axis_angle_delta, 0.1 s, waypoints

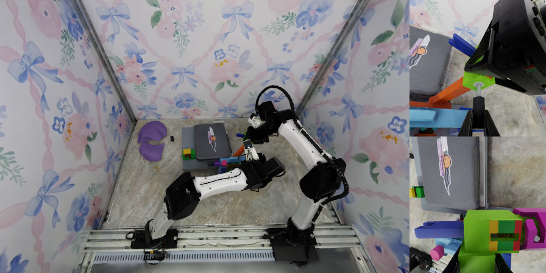R 387 -136 222, 22 37 -90, 7 -93 -37, 30. L 312 -137 228, 91 -9 -40, 6 -93 36, 13. Camera -116 85 900, 62 -1 -78, -1 -100 0

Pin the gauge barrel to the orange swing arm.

right position: 0.0 0.0 0.0; rotation: 0.22 0.22 -0.95 0.7; gripper: 1.7
left position: 1.2 0.0 0.0; rotation: 0.06 -0.55 0.83 1.3; gripper: 0.0
